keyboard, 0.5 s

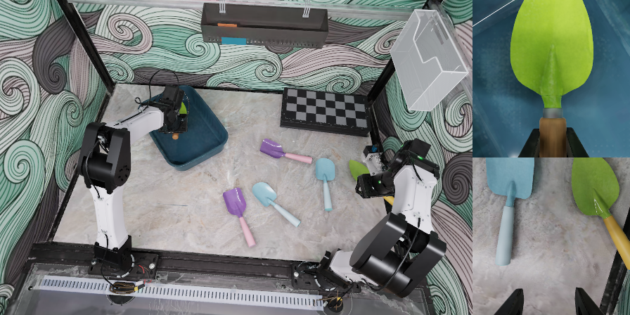R 404 760 330, -3 97 24, 99 0 10, 47. L -224 835 617, -6 89 46, 100 3 6, 22. Camera 893, 1 87 50, 100 -1 0

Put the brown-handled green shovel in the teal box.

R> x1 L> f20 x22
